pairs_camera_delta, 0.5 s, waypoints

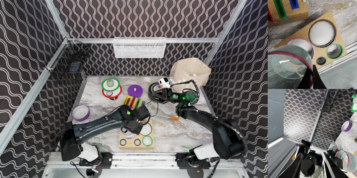R 106 32 663, -98 -12 -14, -18 36 91, 44. L 6 246 730, 13 52 84, 87 35 -35, 4. Camera 870, -1 -63 -77

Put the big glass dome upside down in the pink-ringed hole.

R: position x=+0 y=+0 z=+0 rotation rx=+0.0 ry=+0.0 rz=+0.1 grip=+1 | L: position x=+6 y=+0 z=-1 rotation rx=-0.2 ry=+1.8 rz=-0.2 grip=-4
